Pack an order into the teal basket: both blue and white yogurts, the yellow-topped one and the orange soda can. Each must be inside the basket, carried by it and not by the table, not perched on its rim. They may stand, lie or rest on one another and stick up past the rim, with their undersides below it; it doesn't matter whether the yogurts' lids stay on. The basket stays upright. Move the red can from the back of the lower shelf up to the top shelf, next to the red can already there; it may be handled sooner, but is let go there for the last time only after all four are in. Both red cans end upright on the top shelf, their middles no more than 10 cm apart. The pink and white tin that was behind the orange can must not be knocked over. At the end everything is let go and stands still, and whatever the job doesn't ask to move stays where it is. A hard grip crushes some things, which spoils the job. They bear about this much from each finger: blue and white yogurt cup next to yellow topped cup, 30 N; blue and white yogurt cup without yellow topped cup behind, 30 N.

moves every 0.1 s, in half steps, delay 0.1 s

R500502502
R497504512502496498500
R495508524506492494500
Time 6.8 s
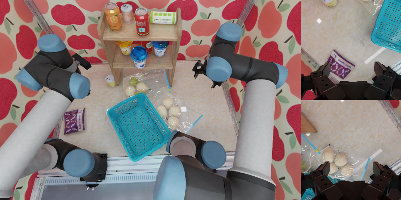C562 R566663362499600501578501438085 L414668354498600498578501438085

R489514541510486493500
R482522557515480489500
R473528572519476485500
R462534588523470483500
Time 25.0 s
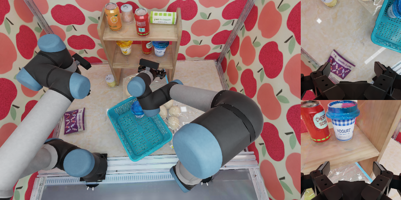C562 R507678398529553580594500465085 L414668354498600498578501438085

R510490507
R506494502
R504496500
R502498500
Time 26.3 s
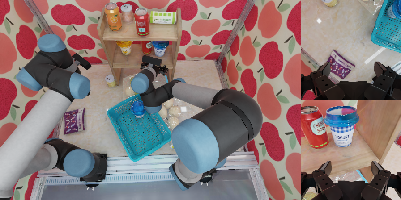C562 R510676403528552581595500467079 L414668354498600498578501438085

R501510540500494500500
R501508540500494500500
R501508542500494500500
R503508546500492500500
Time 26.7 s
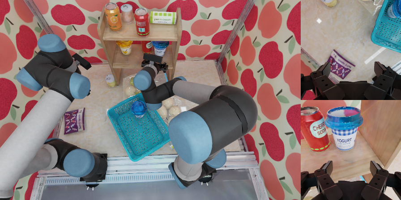C562 R510677408525552582595501470074 L414668354498600498578501438085

R503508548500492500500
R505510550500492498500
R505510552500490498500
R503508540500492498500
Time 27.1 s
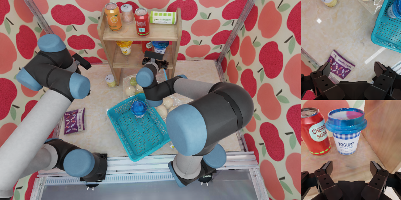C562 R511678413523551583596500473074 L414668354498600498578501438085

R503506540500492500500
R503506540500492500500
R503506544500492500500
R505506548500492500500
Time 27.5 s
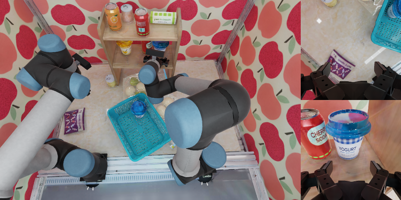C562 R511678418520551583597500476074 L414668354498600498578501438085

R505506550500492500500
R507506553500490500500
R507506553500490500500
R507506553500490500500
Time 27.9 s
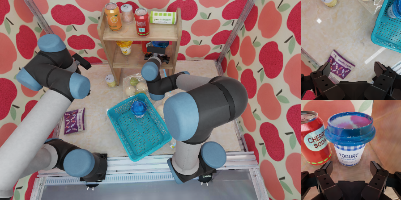C562 R512679425517551584598500480074 L414668354498600498578501438085

R507504553500490500500
R507504551498490500500
R507504547498492500500
R505504540498492500500
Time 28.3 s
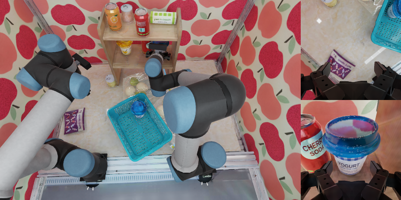C562 R513679430514551585599500484074 L414668354498600498578501438085

R504504534500494500500
R504504528
R503504522500496500494
R501504516500496500494
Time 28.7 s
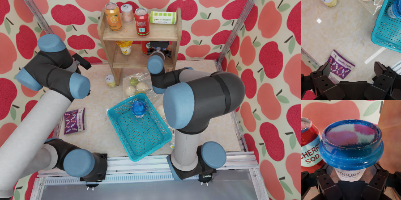C562 R514679434511551585599500486074 L414668354498600498578501438085

R499504510500498500494
R500504506
R500504504
R500504504
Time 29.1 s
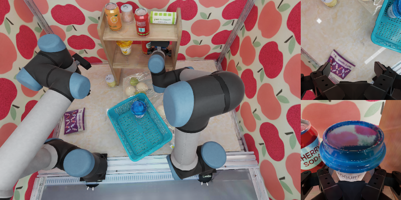C562 R514679435511551585599501487068 L414668354498600498578501438085

R498496502
R498490498
R495490486498494500500
R490490475498490500500
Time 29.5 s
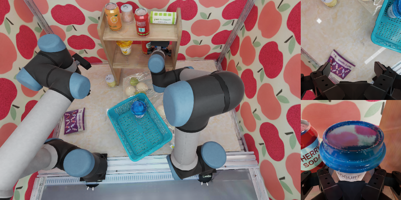C562 R514679435510551585599500488068 L414668354498600498578501438085

R486492463500484500500
R486494465500486500500
R488490463500488500500
R490484461500488500500
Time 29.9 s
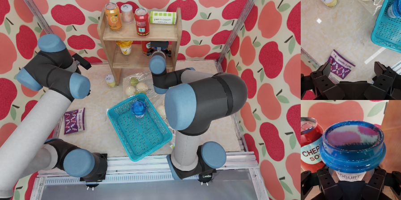C562 R513678432506552585600500493068 L414668354498600498578501438085

R493480459500490500500
R493478459500490500500
R495480460500492500500
R496484468502494500500
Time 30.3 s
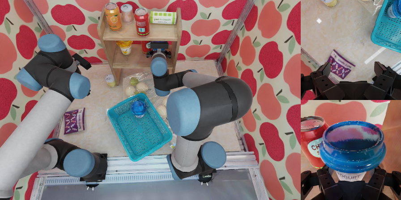C562 R511676428502552585600500498068 L414668354498600498578501438085

R501460450
R504436432
R504440440
R503452452
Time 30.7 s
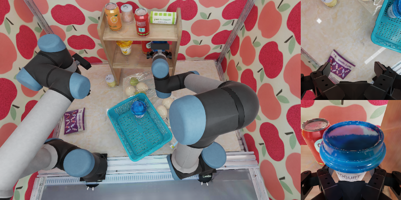C562 R511673423501551586600500499068 L414668354498600498578501438085

R502472468
R501484482
R501492488
R501496492
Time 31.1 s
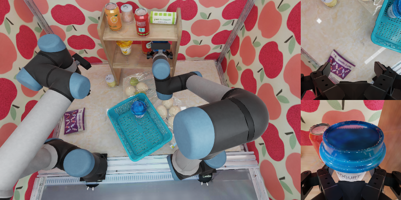C562 R512668419500551586600500499068 L414668354498600498578501438085

hold
hold
hold
R498502504
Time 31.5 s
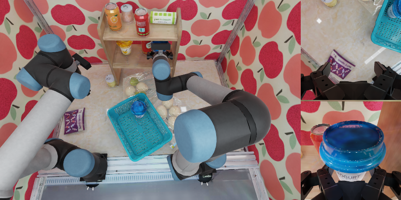C562 R512668418500551586600500499068 L414668354498600498578501438085

R500502504
R500502504
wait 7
R477510479496492498500
R419536423492474498500
R344572334484448495500
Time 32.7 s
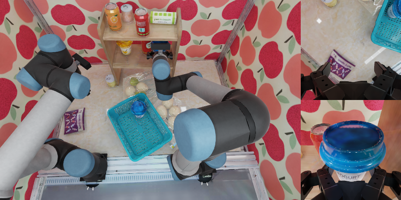C562 R511668418500551586600500500068 L414668354498600498578501438085

R354568342486450495500
R309598256480428493500
R356578301484444493500
R335604217479424491500
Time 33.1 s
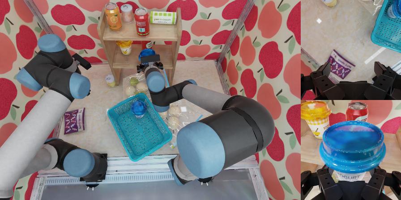C562 R493677399483557581598499521068 L414668354498600498578501438085

R380580274484440493500
R375602200481422491500
R413578264484440493500
R422592213483428491500
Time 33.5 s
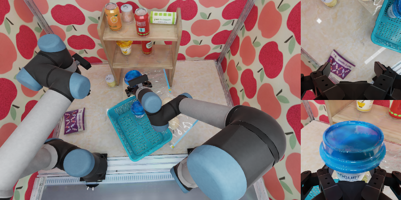C562 R476687369464563569588498548068 L414668354498600498578501438085

R450568280486446493500
R463572261487442491500
R479560296488450493500
R488544347492464494500
